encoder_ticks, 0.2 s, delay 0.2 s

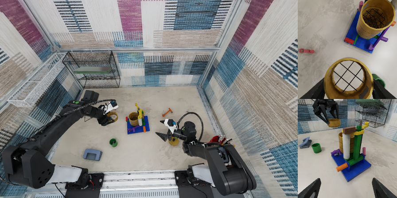R joints 7 78 10 54 -56 -11, 256 -129 128, 42 89 -14, 90 -43 -2, 82. L joints -12 85 71 -54 20 43, 320 180 163, 26 -40 -88, -85 -52 -1, 70. Camera -45 -60 794, 62 -1 -78, -3 -100 -1
2128,2938,2164,2664,1408,1923,82,1917,3011,2859,1430,2274,2541,70

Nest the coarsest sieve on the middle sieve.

2128,2938,2164,2664,1408,1923,82,1816,3060,2983,1377,2242,2475,29
